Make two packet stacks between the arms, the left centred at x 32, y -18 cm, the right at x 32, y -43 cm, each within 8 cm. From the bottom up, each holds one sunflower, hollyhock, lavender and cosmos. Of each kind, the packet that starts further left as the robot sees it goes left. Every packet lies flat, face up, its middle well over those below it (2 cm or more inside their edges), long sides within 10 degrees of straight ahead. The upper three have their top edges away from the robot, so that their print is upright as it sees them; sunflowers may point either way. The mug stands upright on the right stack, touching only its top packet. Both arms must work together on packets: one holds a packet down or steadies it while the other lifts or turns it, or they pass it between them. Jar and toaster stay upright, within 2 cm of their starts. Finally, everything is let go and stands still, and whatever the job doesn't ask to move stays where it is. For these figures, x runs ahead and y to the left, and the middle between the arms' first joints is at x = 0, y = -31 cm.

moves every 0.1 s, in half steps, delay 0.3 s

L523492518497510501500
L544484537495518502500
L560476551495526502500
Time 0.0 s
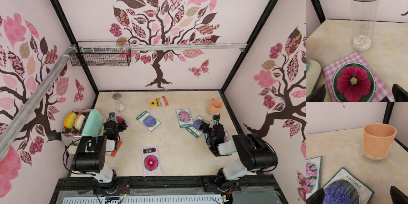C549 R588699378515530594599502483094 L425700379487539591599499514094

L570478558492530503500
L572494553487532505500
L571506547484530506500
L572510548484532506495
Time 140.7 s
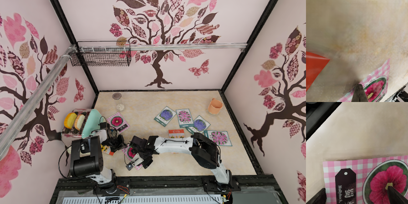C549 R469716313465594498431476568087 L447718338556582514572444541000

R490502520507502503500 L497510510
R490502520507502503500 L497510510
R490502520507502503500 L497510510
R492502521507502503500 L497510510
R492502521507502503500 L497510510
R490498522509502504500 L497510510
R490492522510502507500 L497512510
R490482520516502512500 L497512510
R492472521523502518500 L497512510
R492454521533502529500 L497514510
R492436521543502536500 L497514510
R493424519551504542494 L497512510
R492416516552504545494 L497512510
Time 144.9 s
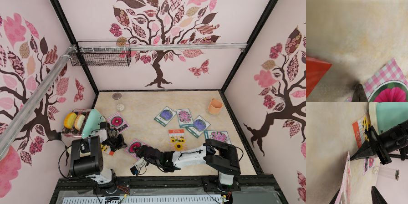C549 R464700321424549543463413534041 L446718340555582515572445541000

R500486491
R504494487498498504494 L502504501
R511502481498498504494 L502504501
R511506481498498504488
R508504479500498504488 L502502501
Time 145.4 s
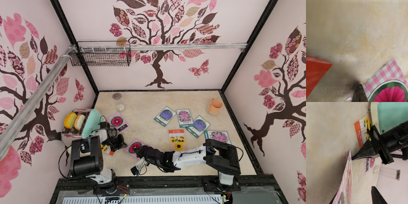C549 R465701321425550543462414534040 L446718340555582515572445541000

R500492482499498506488 L502496501
R496488485499498506488 L502492501
R497488488499500506488 L498480504
R496490489499500506491 L497468507
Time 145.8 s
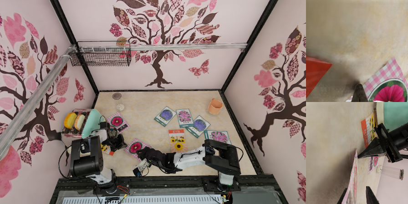C549 R467704320425551543461414534024 L446718340555582515572445541000

R496490489498500504493 L489452510
R496488489498500504495 L484438519
R493482492503500508495 L483430532511502496500
R492478494507498512500 L481432535512502494500
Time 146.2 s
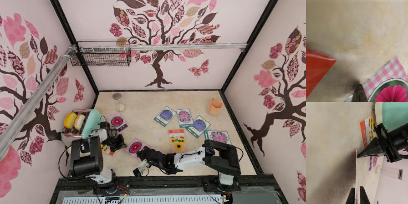C549 R467704320425550543462414533007 L446718338553584512573447543000

R491476496510498516500 L486440533512504494500
R492482494509498513504 L491452529510504494500
R485470499518498518500 L490452531510504494500
R480462504526498524500 L483446536508502493500
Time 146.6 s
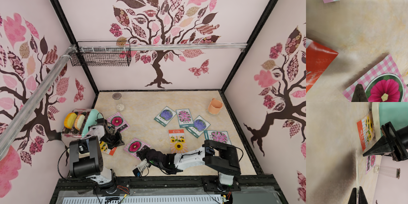C549 R467702320423547544465412532004 L442711340552585511574449544000

R484472501522498519500 L486452533510502494500
R488484497514498511500 L494464526510502494500
R492488494507498508500 L502476514508504493500
R493492492505498504500 L504478515508502493500
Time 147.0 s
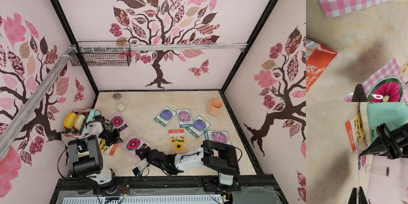C549 R465698322420536547473407525004 L440706343552585511574449544000

R495500491 L502480519510502494500
R498506490 L500478522512502493500
R498508490 L500478522512502493500
R498508490 L500480522512502493500
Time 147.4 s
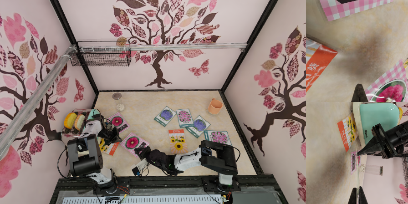C549 R464696322418530549477405520004 L439705343552585510574449544000

R498508490 L502480523512500494500
R498508490 L502478523512500494500
R498508490 L502478523512500494500
R498508490 L502478523512500493500
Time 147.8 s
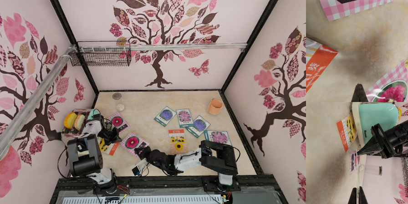C549 R464695323418530549478405520004 L439705343552585510574449543000

R498510490 L502478523512500493500
R521490497499510497500 L493470519512498503522
R547474505499520497500 L483460516513496515522
R567454512497530496500 L475450515513494524513
R550450511497524501500 L481450517516494519500
R557452514497528501500 L477456516515494520522
R570474516495530497500 L472464511514492522522
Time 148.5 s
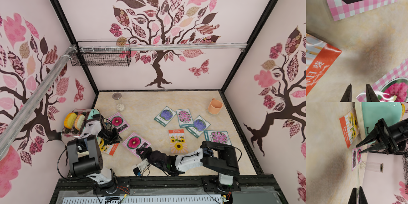C549 R468696323421531553476405521004 L438705342548587510576453544021

R589482518495534493500 L465466508514492527512
R568482515495528496500 L474468512513494519500
R570484516496528498500 L474476508512494521523
R578494518495532496500 L471486506511494523522
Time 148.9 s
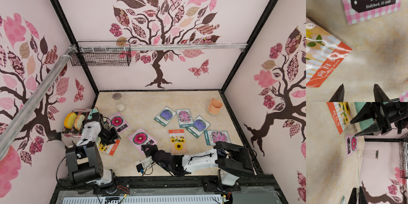C549 R476688326429530563480405523004 L433701342535593513581462545042

R594496521495536496500 L465488503513494528511
R570492516496528498500 L473486509515494520500
R574496518496528498500 L473492514516494523519
R582504519497532496500 L472498517517494526519
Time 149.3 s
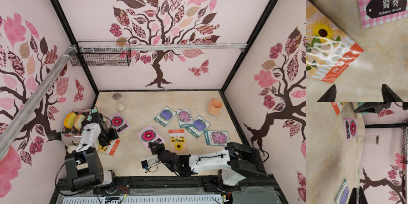C549 R487686329439532572482405526004 L429701339523596514584473547064

R600510523495536496500 L468504516517494530510
R575504518496530498500 L474496523518494522500
R576510521498530499500 L473498525519494525500
R584518525499534497500 L474502527520492527500
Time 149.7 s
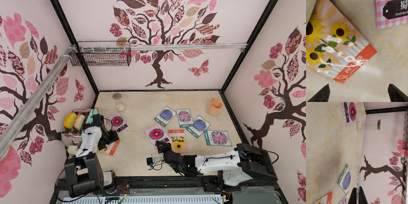C549 R497685331449533580485406529004 L425703337510599514586485549083

R600526528497538496500 L473508525518492531500
R576514521498532499500 L478498527520492523500
R571520519498532499500 L482488533520494514500
R567528517498532499500 L489478537522496506500
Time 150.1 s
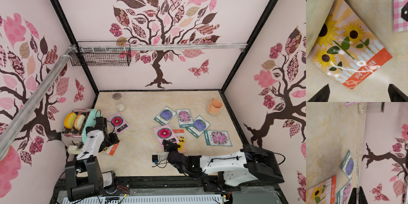C549 R508687334461534586488406532004 L422707335496599514587496550083

R574538518499532497500 L494478535519498502500
R569536518499530497500 L499478530518498500500
R551526514501522498500 L501480529516500499500
R533526509501516498500 L501480529516500499500
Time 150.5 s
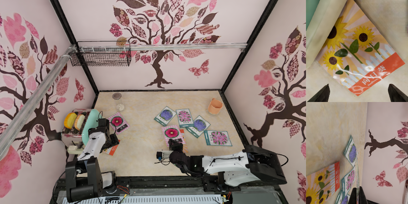C549 R518691337473535590492406534004 L419708334487598515586503551083

R521528503501510498500 L502480528514500498500
R514528502500508500500 L502480528514500498500
R510522503501506503500 L502480528514500498500
R507516503503506504500 L502480528514500498500
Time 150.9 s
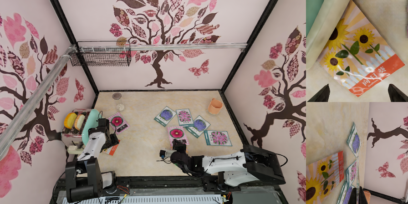C549 R524695338482535592494406535004 L419708335486598516585504552083

R507514503503506504500 L502482528515500496500
R507514503503506504500 L502482528514500498500
R507514503501506503500 L504484524512500497500
R507508503501506503500 L503486521511500496500
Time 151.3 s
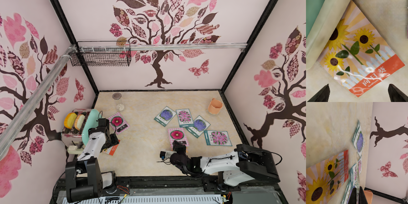C549 R525700338483536592493407535004 L419708335486598516585503552083

R507502503 L504486520511500496500
R507500503 L504486520509502495500
R507500503 L505486518508502497500
R508500502 L505486518508502497500
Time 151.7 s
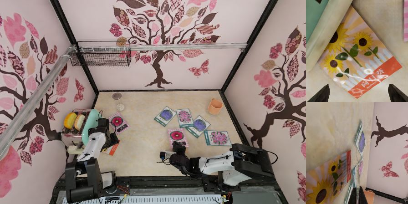C549 R525702338483536592494407535004 L419708336486597518585503552083

R510500503 L505486518508502497500
R510500503 L503486517508500497500
R510502503 L503486517508500497500
R510500503 L503488517508500497500
R510502503 L504488515508502497500
R510502503 L504488515508502497500
R510502503 L504488515508502497500
R510502503 L504490515506502496500
R510502503 L504490515506502496500
R508502502 L503490512506502496500
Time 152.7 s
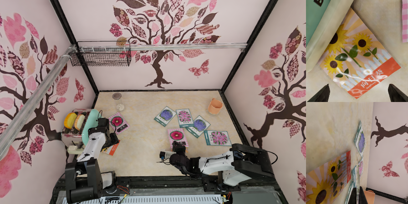C549 R524701338483536592495407535004 L419707336486597519585502552083

R508502502 L502492510
R506502501 L502492510
R506502501 L502494510
R504502502 L502494510
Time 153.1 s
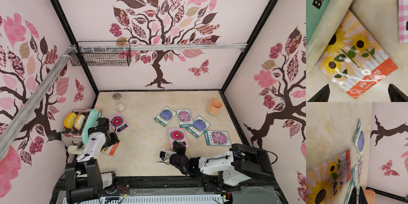C549 R525701339484535592496406535004 L419707337487597520585501552083

R504502500 L502494510
R504502500 L502494510
R504502500 L500494509
R504502500 L501494507
R504502502 L501494507
R504502500 L501494507
R503502499 L501494507
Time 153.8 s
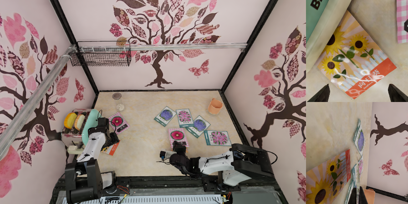C549 R525701339484535592496406535004 L419707337487597521585500552083

R503502499 L499494506
L499494506
L500496504
L500496504
L500496504
L500496504
L500496504
L500496504
L500496504
L500496504
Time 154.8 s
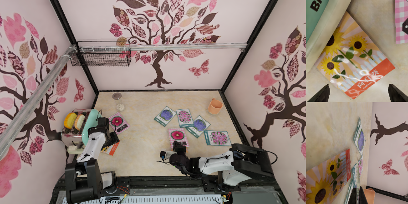C549 R525701339485535592496406535004 L420706338488597521585499552083

hold
hold
hold
hold
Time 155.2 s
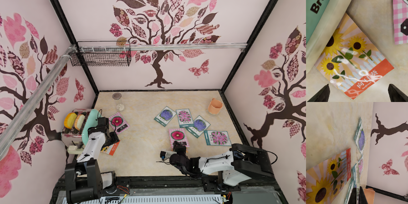C549 R526702339485535592495406535004 L420706338488597522586499552083

R502514501
R506530501500502500500
R505528503502502501514
R504516506501502503511
R498514499497502507519
R497524492490500506511
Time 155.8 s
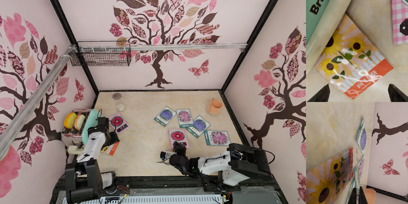C549 R527705338486536592493407535006 L420706338488597522586499551083

R498528472487500505509
R497524456486498502500
R494518444486498502505
R495510442488500503500
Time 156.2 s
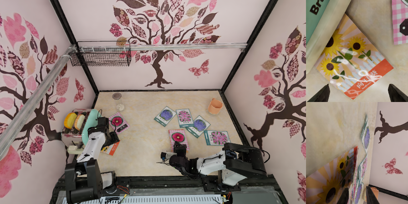C549 R528708338487537592495407537027 L420706338488597522586499551083

R502492441487504505506
R508480442486504502505
R512478457488506501500
R516450472479506499510
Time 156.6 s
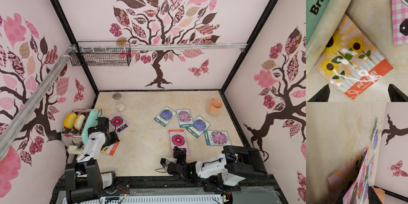C549 R526711330485544589493410543032 L420706338488597522586499551083

R520426481467506495510
R514434485470502497505
R515466487478500494500
R525512490485500484500
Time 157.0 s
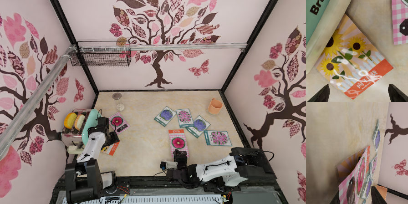C549 R526706323485550586496413550043 L420706338488597522586499551083

R521522493491498482500
R513516495492500489500
R506510496495500493500
R505510498494500495500
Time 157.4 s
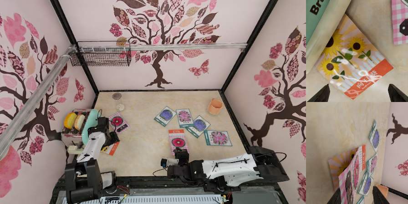C549 R526698321485556581498418556045 L420706338488597522586499551083

R504508497495500496500
R502506496
R502506496
R501506498
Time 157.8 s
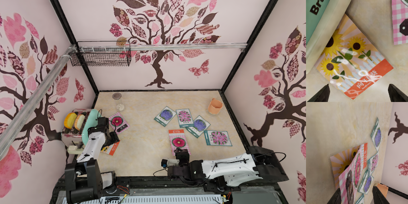C549 R527699321486557581496418557045 L420706338488597522586499551083

R501504498
R501504498
R501504498
R501504498
R501504498
R501504498
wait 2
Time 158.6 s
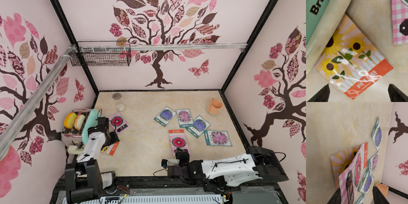C549 R527699321487557581496418557045 L420706338488597522586499551083

hold
hold
R496498500
R497498501
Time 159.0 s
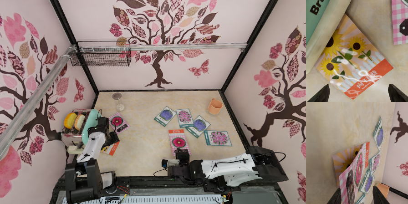C549 R528700321487559580495419559045 L420706338488597522586499551083

hold
hold
hold
R499508506
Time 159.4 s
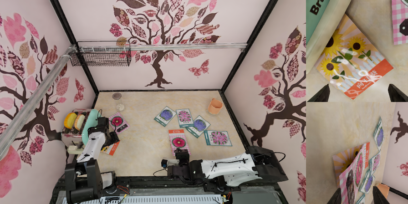C549 R527700321487559580495419559045 L420706338488597522586499551083

R499520515
R498532523
R499544526
R499548526496496500500
R494548526492496503500
R491544524482496505500
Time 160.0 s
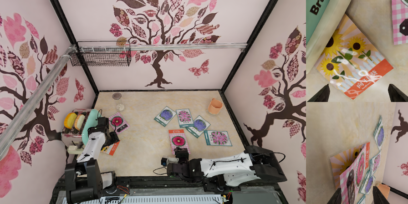C549 R528702324489559580495419559045 L420706338488597522586499551083

R488544521471494504500
R489540513462494504500
R488536506456492503500
R483524490462492506500
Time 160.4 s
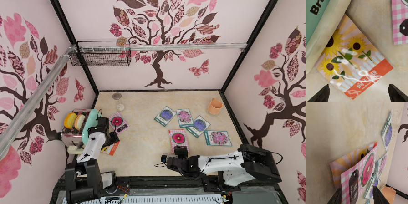C549 R529709329491564577495423564045 L420706338488597522586499551083

R483516476467490504500
R490510460478492500500
R497502454485494499500
R498474457489496499500
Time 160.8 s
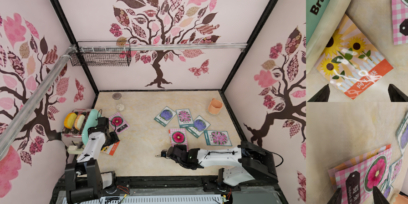C549 R528713331490576564498436576045 L420706338488597522586499551083

R498450462488498503500
R496426476487502505500
R500422482485502504500
R508452484487500498500
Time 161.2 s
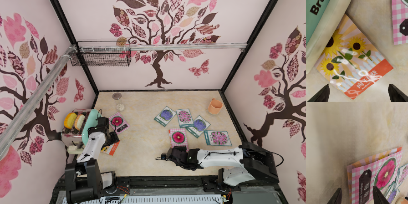C549 R528713326490581557493442581045 L420706338488597522586499551083

R517482484490500497500
R520502485494500495500
R514504489
R508500493
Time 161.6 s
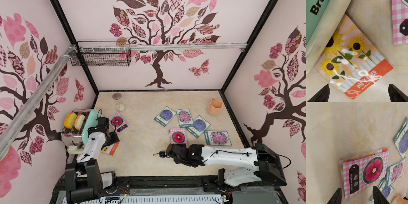C549 R525701324487583554495445584045 L420706338488597522586499551083

R503500493
R503498495
R503498495
R503498495
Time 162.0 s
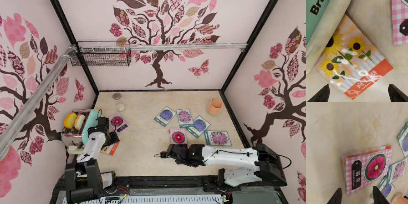C549 R527702324489585552493447584045 L420706338488597522586499551083

R501498494
R501498494
R503498495
R503500495
R502498496
R503500495
R503500495
R503500495 L500512500
R503500495 L500522500
R503500495 L499530497
R502502496 L502536492
R504504497 L501538489
R504506497 L502536492
R504506497 L502536492
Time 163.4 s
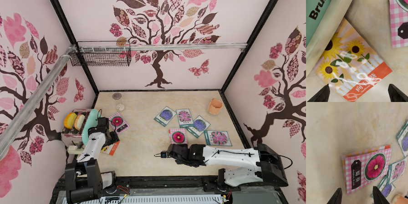C549 R527701323488584552495447585045 L419707339488596524586498551083

R504504497 L503532490
R503504499 L503528490
R503504499 L503528490
R503504499 L503526488494500499500
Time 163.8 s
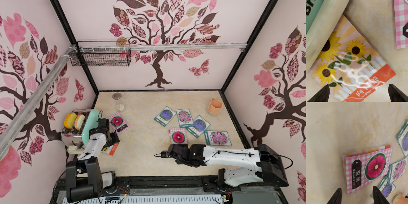C549 R527701323488585552495447585045 L419710340487596525586498551083

R503504499 L502524486494500499500
R503504499 L502520486494500499500
L502520486494502499500
L502518486494500499500
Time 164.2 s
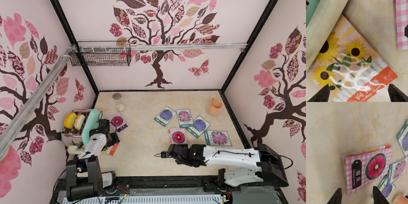C549 R527701323488585552495447585045 L419711340487596525586498551083

L502518486494500499500
L502518486494500499500
L502518486494500499500
L502518486494500499500
L502518486494500499500
L502518486492500498500
L503516488494500499500
L502510492
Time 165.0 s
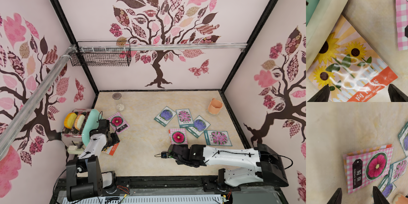C549 R528701323489585552495447585045 L419711340487596525586498551083

L501508494
L503506495
L503506495
L503506495
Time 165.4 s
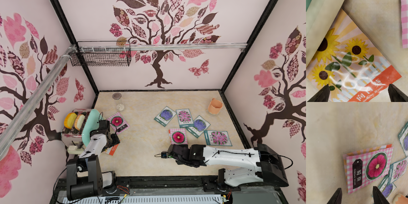C549 R528701323489585552495447585045 L419712339488596524586498551083

L503506495
L501506494
L500506496
L501504498
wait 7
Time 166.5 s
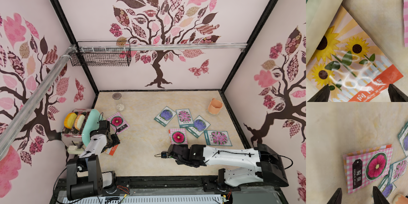C549 R528701323489585552495447585045 L419713338488597523586499551083

hold
L499514497500506500500
L499526497500512500500
L501532498500510500500
L501528503500508500500
L522522495501506498500
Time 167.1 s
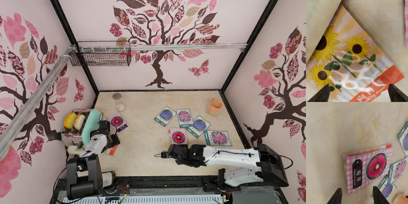C549 R528701323489585552495447585045 L419714338488597523586499551083

L545522484499506497500
L568522469499510497500
L592520456496512489500
L590520446494510486500
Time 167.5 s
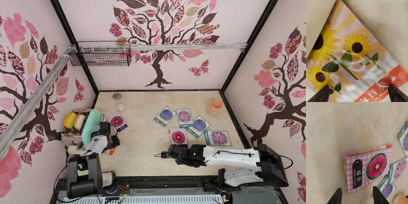C549 R528701323489585552495447585045 L419716338485596524588502548083

L587520435487514485500
L585520425485522486500
L565520429482518487500
L562522432481524489500
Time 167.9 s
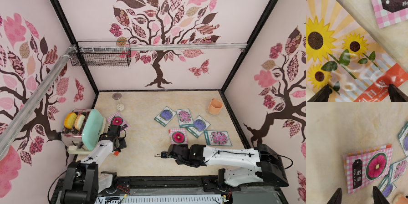C549 R528701323489585552495447585045 L430716337485594531592502538083

L562522436480530490500
L572520442479540492500
L573520444479544492500
L568520451481546493500
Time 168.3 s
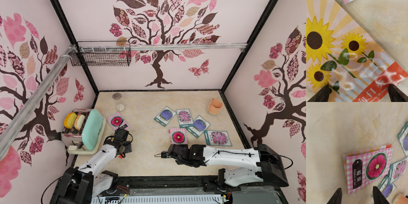C549 R528701323489585552495447585045 L440716332490594534597501525083

L567518457481550493500
L569518462481552493500
L572516470482554491500
L576514481480556490500
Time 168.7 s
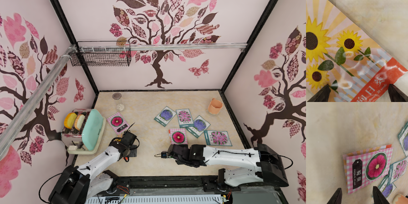C549 R528701323489585552495447585045 L450716329496594534600503503083

L576514490481558489500
L573512500483562490500
L573512506485562490500
L574512511486564491500
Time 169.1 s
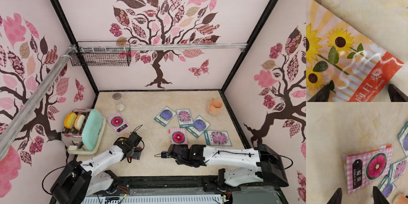C549 R528701323489585552495447585045 L458716329502595531598505480083

L577512515489564490500
L576512521489566490500
L500500500500500500500
L500500500500500500500
